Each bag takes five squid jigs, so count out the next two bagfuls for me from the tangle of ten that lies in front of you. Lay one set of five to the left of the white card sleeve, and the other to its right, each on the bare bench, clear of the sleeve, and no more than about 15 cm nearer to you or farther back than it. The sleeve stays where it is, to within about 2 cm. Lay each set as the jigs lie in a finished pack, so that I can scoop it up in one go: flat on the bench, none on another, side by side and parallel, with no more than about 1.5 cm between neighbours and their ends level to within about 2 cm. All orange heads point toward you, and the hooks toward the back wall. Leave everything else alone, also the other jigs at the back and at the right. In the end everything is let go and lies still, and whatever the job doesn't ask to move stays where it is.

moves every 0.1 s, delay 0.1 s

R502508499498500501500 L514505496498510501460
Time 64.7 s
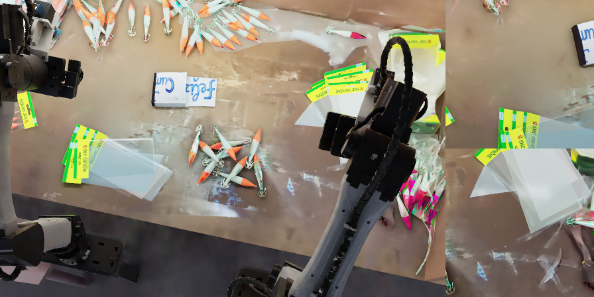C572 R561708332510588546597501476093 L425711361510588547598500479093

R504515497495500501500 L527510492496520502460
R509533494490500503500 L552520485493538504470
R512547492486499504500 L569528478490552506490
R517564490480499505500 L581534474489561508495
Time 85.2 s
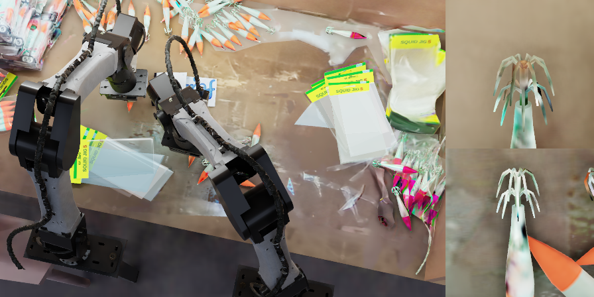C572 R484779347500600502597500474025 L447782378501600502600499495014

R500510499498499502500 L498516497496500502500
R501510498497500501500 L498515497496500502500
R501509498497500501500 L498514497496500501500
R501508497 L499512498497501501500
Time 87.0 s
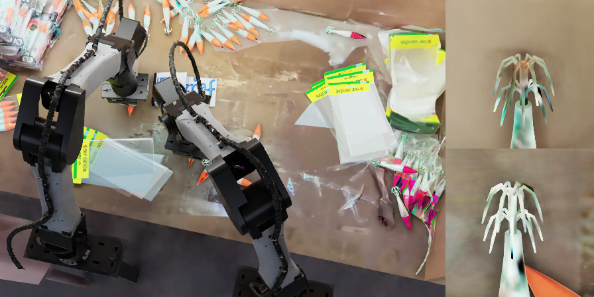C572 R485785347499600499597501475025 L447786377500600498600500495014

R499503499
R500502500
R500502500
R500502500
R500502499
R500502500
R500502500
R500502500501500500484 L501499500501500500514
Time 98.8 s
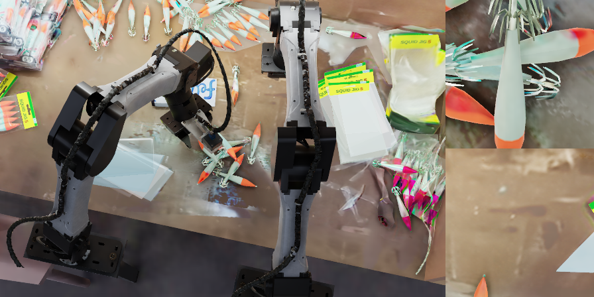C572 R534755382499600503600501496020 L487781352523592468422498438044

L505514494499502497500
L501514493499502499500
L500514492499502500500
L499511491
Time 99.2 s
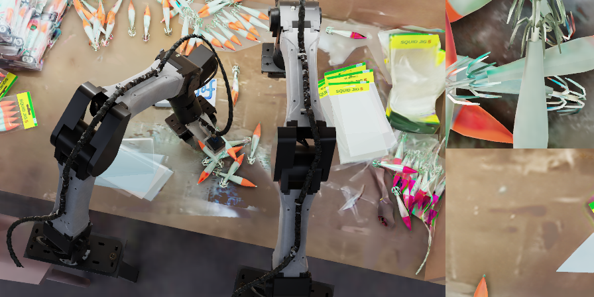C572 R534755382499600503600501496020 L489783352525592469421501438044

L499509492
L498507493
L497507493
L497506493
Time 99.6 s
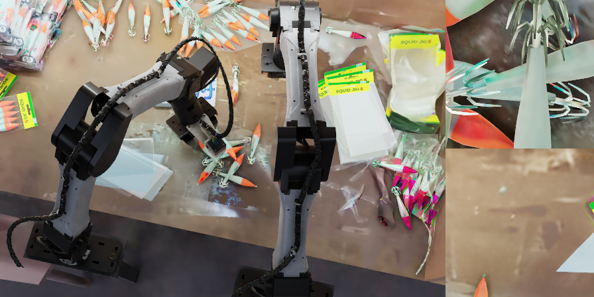C572 R534755382499600503600501496020 L489784352525592470421501439044

L497506493
L498505494
L499503496
L500502497
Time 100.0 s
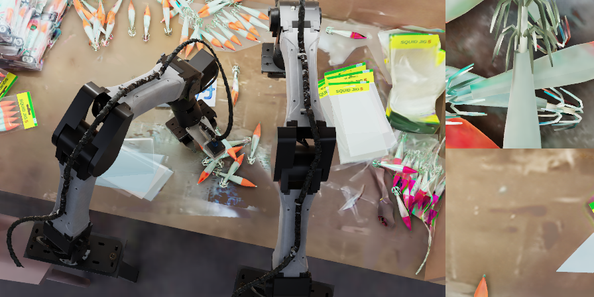C572 R534755382499600503600501496020 L489786350524592468420499439044

hold
hold
hold
hold
L500499500500500500465
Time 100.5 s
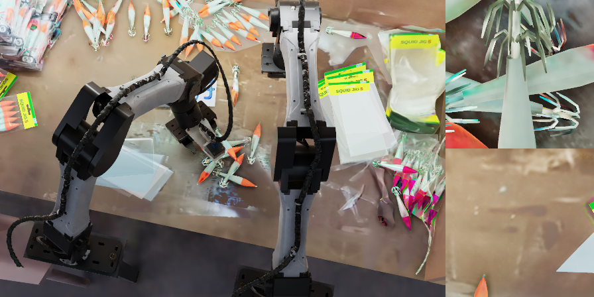C572 R534755382499600503600501496020 L489786350524592468420499440044

L500499500500500500465
L500499500500500500482
L500499500500500500495
L500499500500500500495
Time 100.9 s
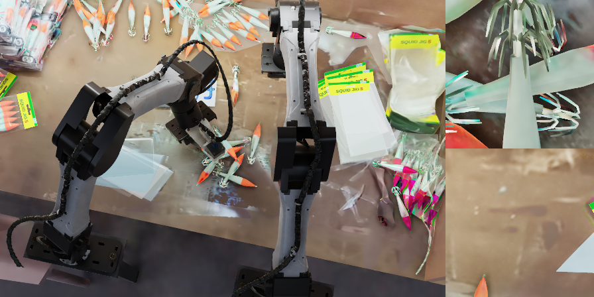C572 R534755382499600503600501496020 L489786350524592468420499440014

L500499500500500500495
L499492501502500501504
L499484501503500502500
L497465503506500505500
L496447506510499507500
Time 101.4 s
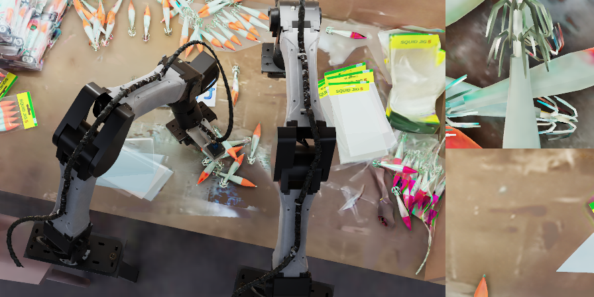C572 R534755382499600503600501496020 L489785348522592467420498441014

L485434516514483510500
L471431521515466512500
L457453523511449514500
L449475526507437513500
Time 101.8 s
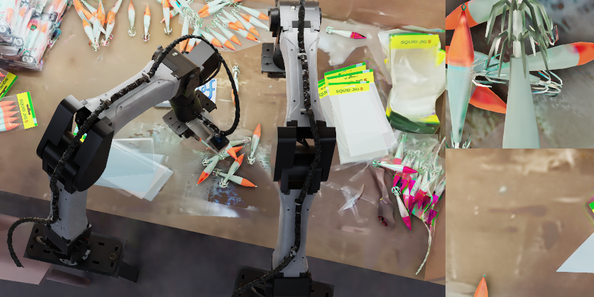C572 R534755382499600503600501496020 L486766352521596483433502426014

R490500489502505500525 L445495527503431513500
R480501478503509500525 L448501529503428512500
R461498458507518499513 L453497533505428510500
R448485451514525498500 L454493534506427509500
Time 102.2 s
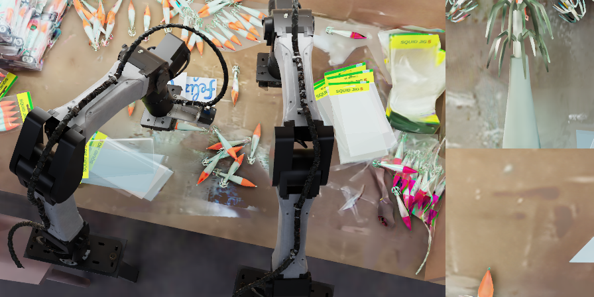C572 R528761373499600496600500490045 L470768357515599492493493400014

R441480447519531497500 L453492534505427509500
R441482450521536497500 L452493533504427509500
R444490451520539496500 L451494531503427509500
R448496449517541495500 L451495530501426509500
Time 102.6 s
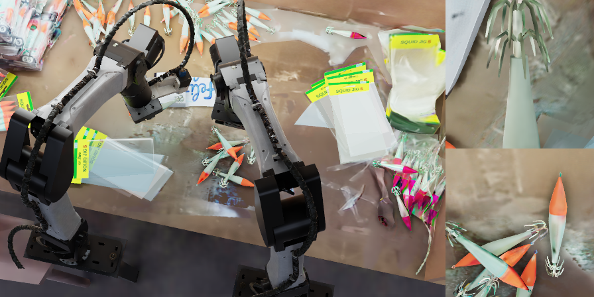C572 R505756350504600509595499469045 L457768364508600498559494420014

R459497458515538496500 L451496530500428508500
R472496467513534496500 L452498530499429508500
R492494484510527497500 L462508523499444507500
R506494496508519498500 L471516516500459506500
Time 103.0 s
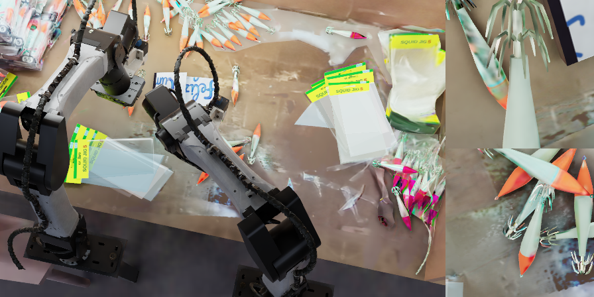C572 R489757336510598516584500446045 L445769372505600497596495474014

R513494500506513498500 L482512511501475505500
R513494501504508497500 L487506510503485505500
R512494500504505498500 L489501510504491504500
R512494501504504498500 L489499509504494504500
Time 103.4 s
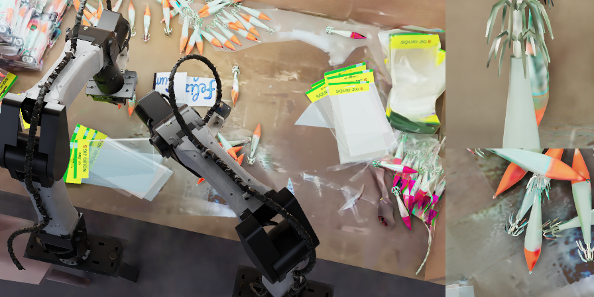C572 R489757336512598517579501439045 L443772372504600495599495491014

R510495500503502498500 L489499508504495504500
R506496501 L489499508504496504500
R503499500 L490499507503497504500
R502501499 L493499505502498503500
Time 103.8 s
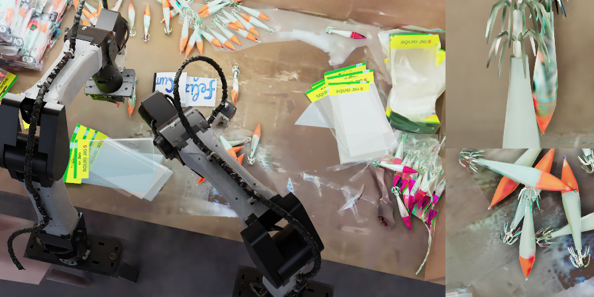C572 R492756336513597520578502437045 L441772373502600497600498494014

R501501499 L497499502
L499499501
hold
hold
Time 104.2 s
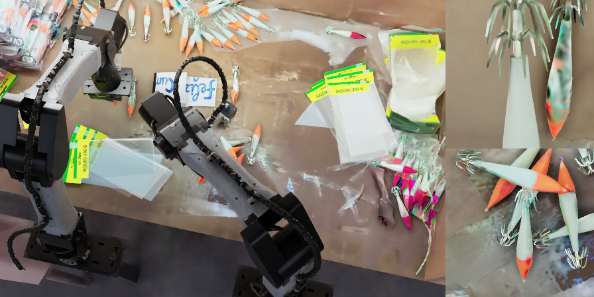C572 R492756336514597520578502437045 L440772374500600498600500495014

hold
R497511494501500499492 L499510501
R494522489503501497492 L497521501
R494545488505502496495 L497529501
R489560492507502498500 L498531501
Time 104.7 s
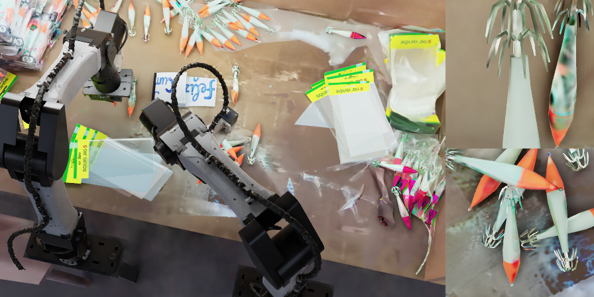C572 R493762331519596519578497437037 L439776374500600498600500496014

R492557504507502501500 L500526503
R493548515507502503500 L501519504
R492533520507502504500 L501514504
R492524518506501503500 L501511503
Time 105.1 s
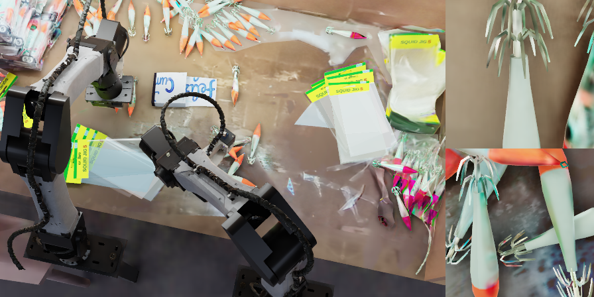C572 R493778330520596521577498436037 L439782374500600498600500496014

R494517514504500502500 L501511500
R496515509 L502511499499502500500
R497514506500500501500 L502509498
R498514504499500501500 L502507498
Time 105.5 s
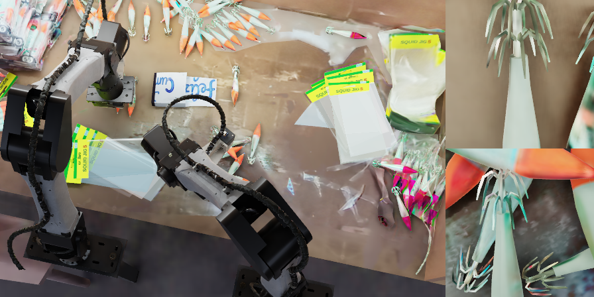C572 R492781332518595524576502435037 L439784375500600499600500496014

R498512503 L501505498
R497510501 L501505497
R497509500 L501505497
R497509500 L501505497
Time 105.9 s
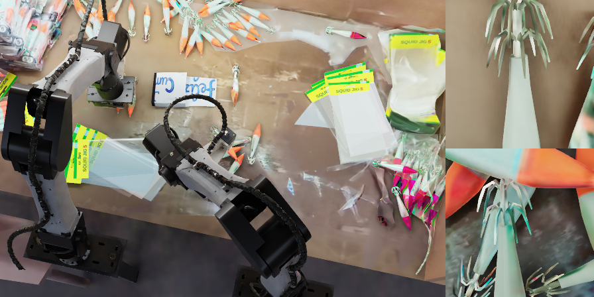C572 R493782333518595525576503435037 L439785375500600499600500496014

R497509499 L501503498
R497509499 L501501499
R498507499
R498504499
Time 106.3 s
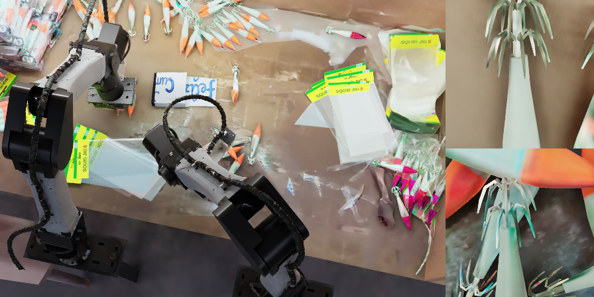C572 R493784333519595524576501435037 L439786374500600498600500495014

R498502500
hold
hold
hold
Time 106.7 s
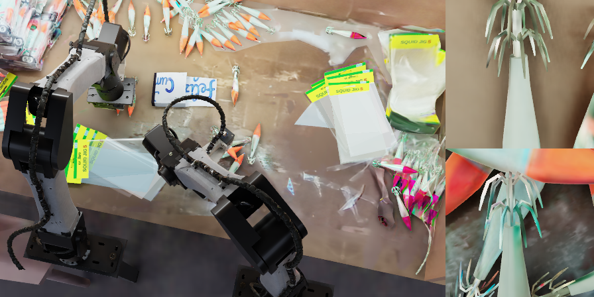C572 R492784333518596523576502435037 L439786374500600498600500495014

hold
hold
R500499500500500500472 L501500500501500500514
R500499500500500500472 L501499500501500500506
R500499500500500500487
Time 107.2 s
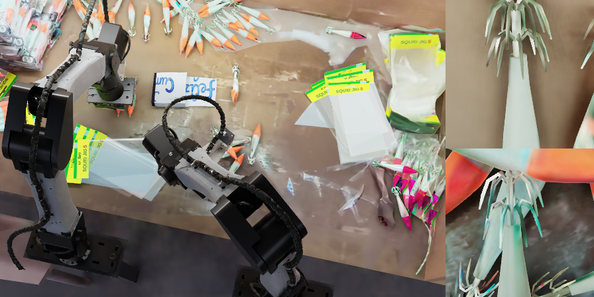C572 R492784333518596523576502435015 L439786374500600498600500495023

R500499500500500500495
R500499500500500500495
R500499500500500500495
R500492499499500501504 L500491500
R499484499498500502490 L500483501
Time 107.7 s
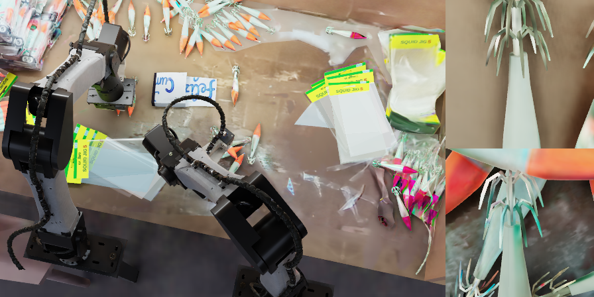C572 R492784333518596523576501435015 L439786374500600498600500495020

R498466498496500504504 L500465501
R497448500495500506500 L500446503
R506440520493492508500 L501438504
R517441537491484509500 L500441501
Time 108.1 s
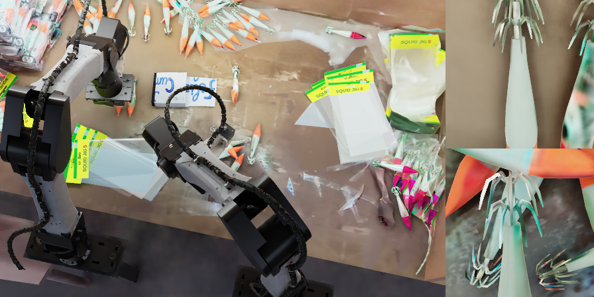C572 R491774336513597519577503436015 L440776376501600500600499495020

R530463554489475506500 L499463494
R534483560488468504500 L498481491496500501500
R532502561486462502500 L498491492497500500500
R529507562486459502500 L499492496
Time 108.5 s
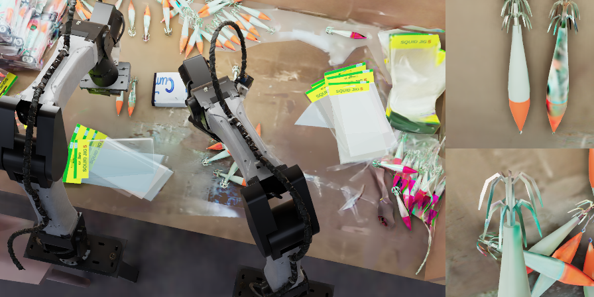C572 R504764359504599512587503450015 L439768375500600499600500495020

R527504563489459503500 L500492500
R526502563490460503500 L501492500
R518511540492468502500 L501492501
R511521518492476501500 L501492502
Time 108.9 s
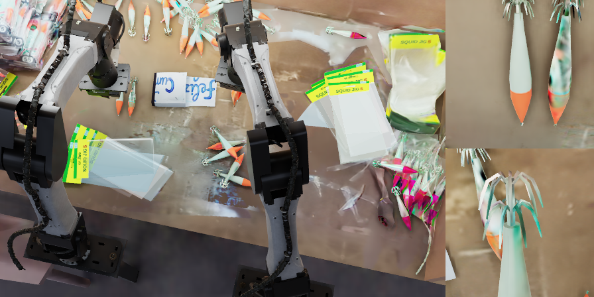C572 R514767386499600507598502481015 L439768374500600498600500495020

R503517494491485500500 L501494502
R495506495495490501500 L501496501
R494498499499495502500
R494495500501497502500
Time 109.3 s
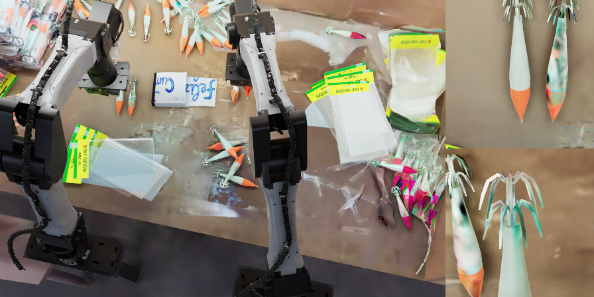C572 R516773384500600499600499492015 L439766375500600499600500495020

R495496501
R495496501
R495496501
R496496501
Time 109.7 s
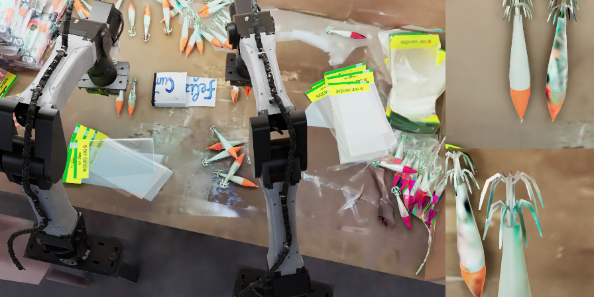C572 R515773384500600498600500493015 L439766375500600499600500495020

R497496501
R498496501
R500496502
R500496502
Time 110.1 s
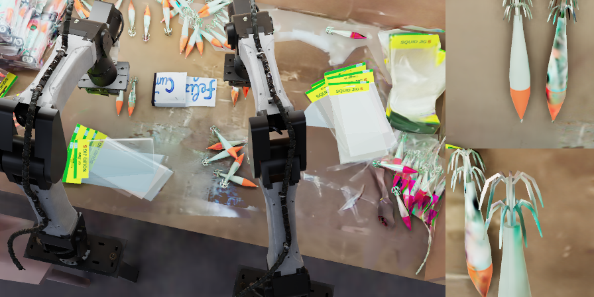C572 R515773384499600498600501494015 L439766375500600499600500495020

R500496502
R500497501
R501498500
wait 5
R502509501
R503519502500502500500
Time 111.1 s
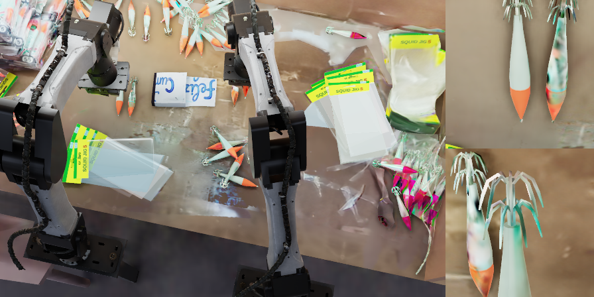C572 R515772384499600499600501494015 L439766375500600499600500495020

R504526502
R503529503
R503526504
R503523503
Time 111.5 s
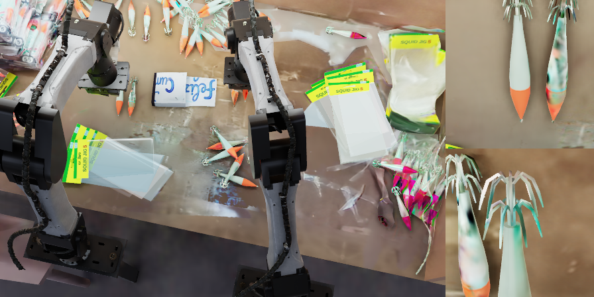C572 R515778384499600499600501494015 L439766375500600499600500495020

R503520503
R503519501
R502518500
R502519499
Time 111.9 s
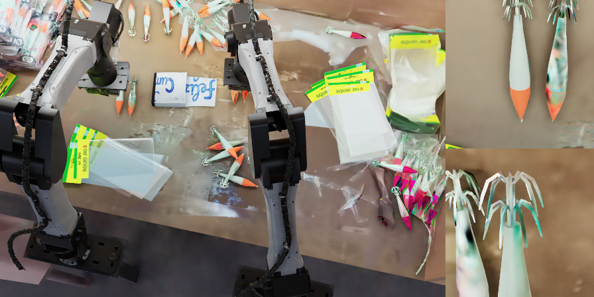C572 R514780385498600501600502494015 L439766375500600499600500495020

R502517498
R502516498
R503516497497501499500
R503515497497501499500
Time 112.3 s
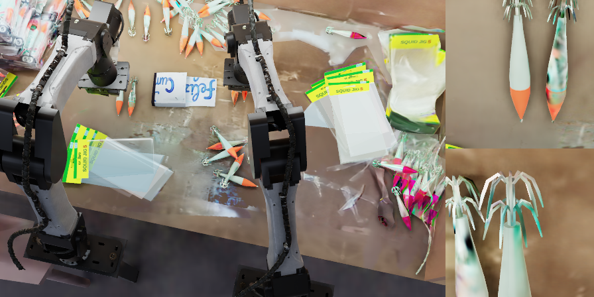C572 R514780386498600502600502494015 L439766375500600499600500495020

R503515497497501499490
R502515496497501499504
R502514497497501499500
R502512497497501500500
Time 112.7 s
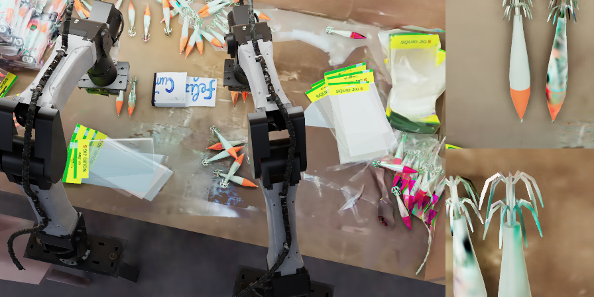C572 R514781385498600501600502494015 L439766375500600499600500495020

R502510498
R501507499
R500503499
hold
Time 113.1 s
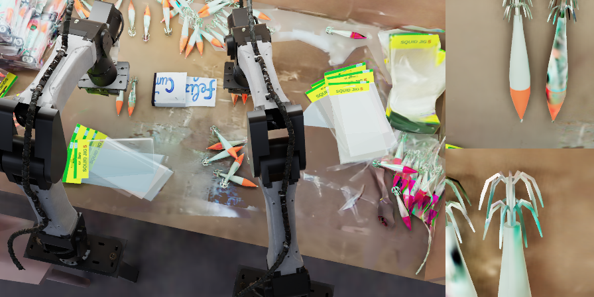C572 R515784385499600499600501494015 L439766375500600499600500495020

hold
hold
R500499500500500500514
R500499500500500500506
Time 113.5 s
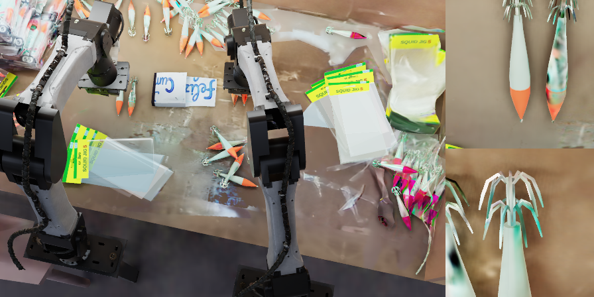C572 R515784385499600499600501493019 L439766375500600499600500495020

R500492500 L511498496499497501525
R500485500 L523497492499493501525
R501467500 L545493484498486500514
R502450500 L560489478497480500500
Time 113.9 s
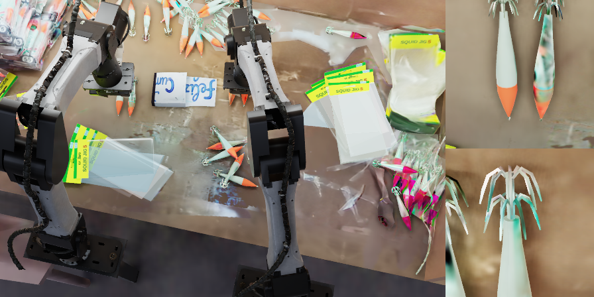C572 R515782385499600499600501493021 L446766373500600499600500498044

R520441493 L570486474497474500500
R538440482 L573486472496469500500
R561449471 L573490469494466500500
R572450470 L572494468492465501500
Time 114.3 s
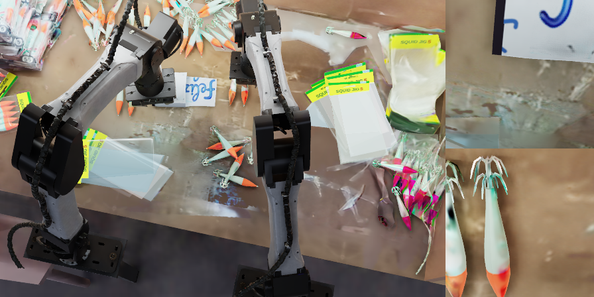C572 R523769383498600498600501490021 L472759365504600500599497516044

R573456470502496500500 L569496468491465501500
R568462472502494500500 L566496469492465502500
R552471478502493499500 L552498474492469502500
R538476481501492499500 L538500478493474503500
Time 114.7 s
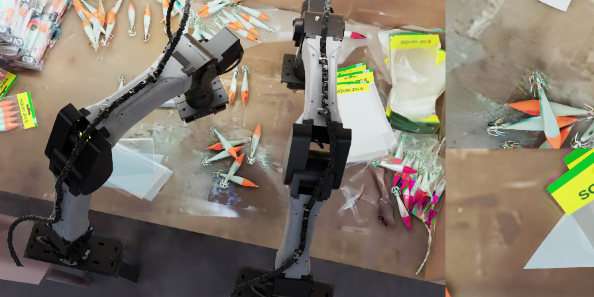C572 R550760376498600499599502486021 L497756356507600497591494542044

R517481487501492499500 L517504486493481504500
R504482491501493500500 L503506493495487505500
R499483494502495499500 L496507496495492505500
R498483495502496499500 L496508497496496504500
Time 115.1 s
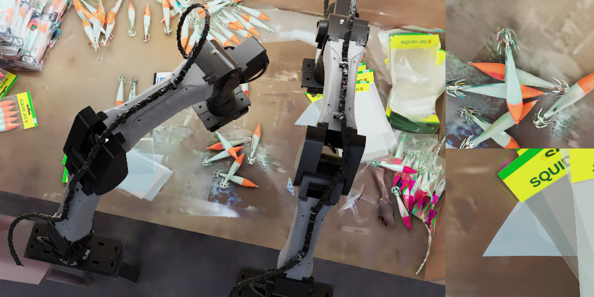C572 R554759373498600497599502490021 L502755353508600495584496554044

R498483496503496499500 L497507498497497504500
R498483496503497499500 L497508498497498504500
R498485496502497499500 L497507499497499503500
R499490498 L498504499
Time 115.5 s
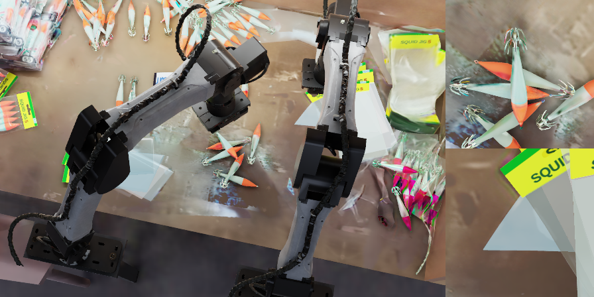C572 R554756373498600499600502492021 L501757353505600493583500556044

R499498499
hold
R500501502
R500501502
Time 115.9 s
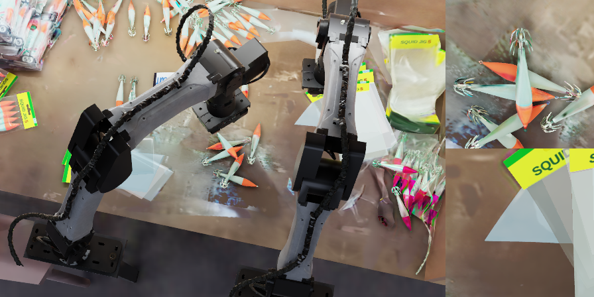C572 R554755372499600499600501493021 L501757353504600492583501556044

R501501502
R500501502
R500502502
R500502502
R500502501
R500502501
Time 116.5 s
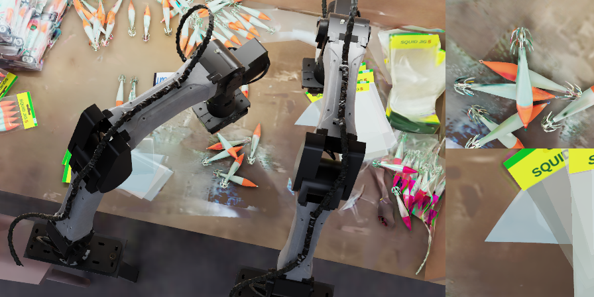C572 R554754372499600500600501494021 L501757353505600492583501556044

R500503500
R500503500
R500503500
R500503500
R500503500
R500503500
R500502500
hold
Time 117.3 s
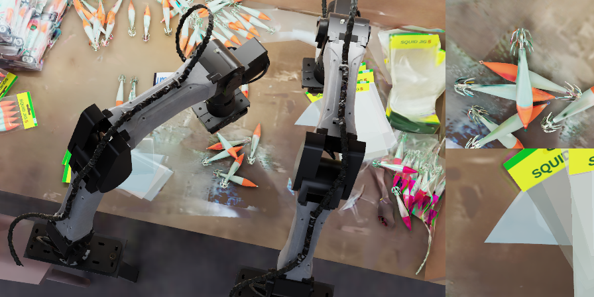C572 R554755372499600499600501494021 L501757353505600492583501556044

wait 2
L508510490500498500500
L515519481500497500500
L520541474500496500500
L524557471500496499500
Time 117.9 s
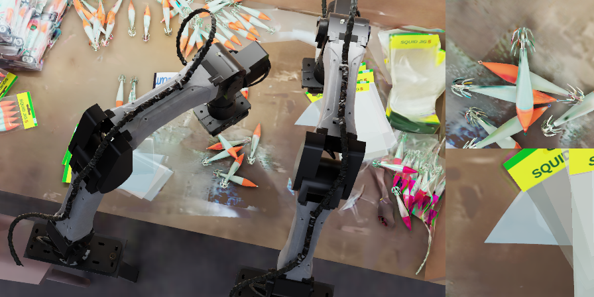C572 R554755372499600499600501494021 L503762349503600491582503557044

L520552481501496498500
L517541493503496496500
L514524501503497496500
L509513501502498497500
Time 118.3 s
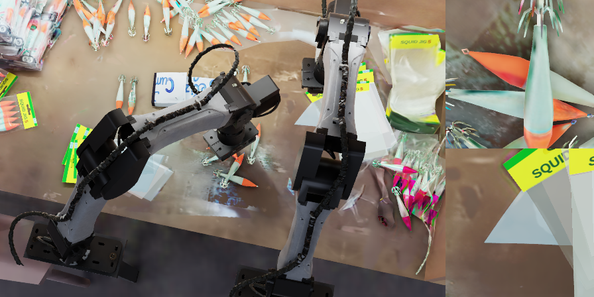C572 R554755372499600499600501494021 L506776344503599491581503559044

L506507499
L503506497
L501506496
L500506496
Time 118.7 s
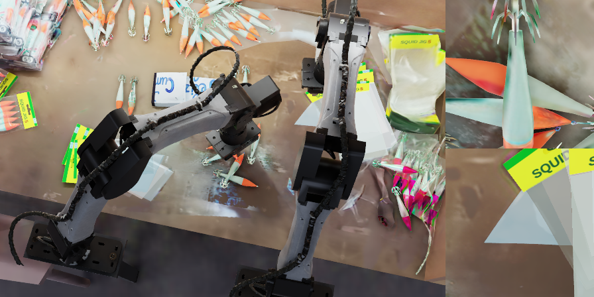C572 R554755372499600499600501494021 L508776345506600492581500559044

L499505496
L499504497
L500503498
L500502498
